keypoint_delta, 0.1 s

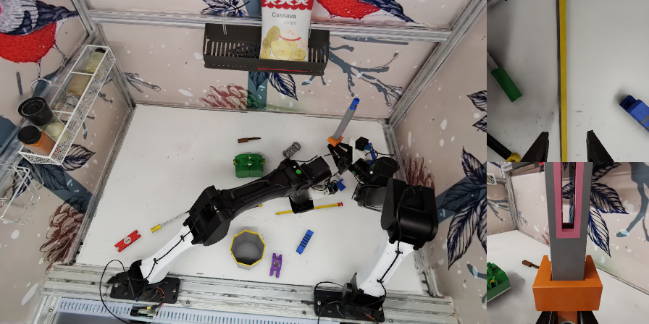R 320 772 547, -64 -1 77, 77 0 64, 16. L 209 861 366, 29 96 5, 16 1 -99, 32. Camera 935, 1 85 53, 100 -1 0

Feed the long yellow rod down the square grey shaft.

R500500500512501510488501490 L500494504532487509533487500
